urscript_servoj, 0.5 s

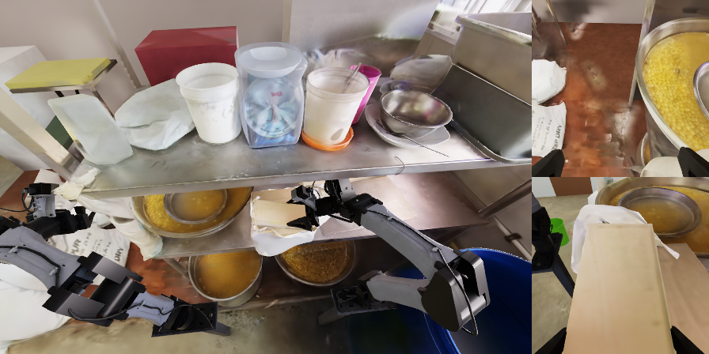R joints 20 70 52 -27 -53 -38, 239 -74 225, 12 90 -41, 99 -14 -1, 76. L joints 64 90 96 -61 50 47, 274 583 307, 84 -1 -54, 0 -100 2, 92. Camera -101 26 827, 65 -4 -76, -9 -100 -2
servoj([0.3497, 1.2132, 0.9136, -0.4696, -0.9297, -0.6631]) # right
rq_move(45) # right
servoj([1.1169, 1.5753, 1.6709, -1.0597, 0.8697, 0.8164]) # left
rq_move(0) # left

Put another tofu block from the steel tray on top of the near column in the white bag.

servoj([0.3935, 1.2490, 0.9523, -0.6129, -0.8334, -0.7561]) # right
rq_move(51) # right
